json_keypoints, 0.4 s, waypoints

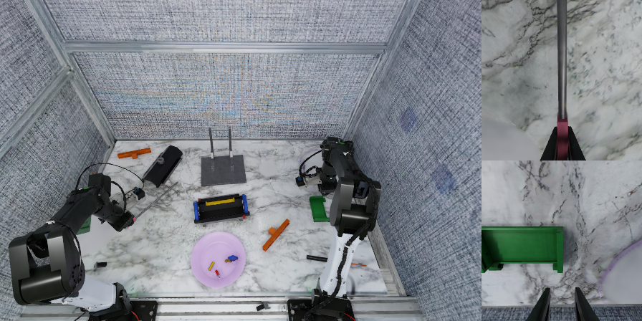R 408 -390 67, 2 -10 -100, 100 -1 2, 26. L 279 345 65, 19 -15 -97, -61 -79 0, 9. Camera -126 -51 887, 65 -1 -76, -1 -100 1
{"right": {"points": [406.1, -378.9, 186.6, 384.9, -390.2, 66.8, 430.9, -390.6, 67.6]}, "left": {"points": [256.4, 362.5, 181.4, 269.8, 333.7, 64.8, 287.5, 356.4, 64.7]}}

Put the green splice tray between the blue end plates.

{"right": {"points": [407.6, -378.0, 181.4, 385.3, -385.9, 61.6, 430.6, -385.9, 61.7]}, "left": {"points": [256.3, 362.6, 181.3, 272.5, 337.1, 64.7, 284.7, 352.9, 64.7]}}
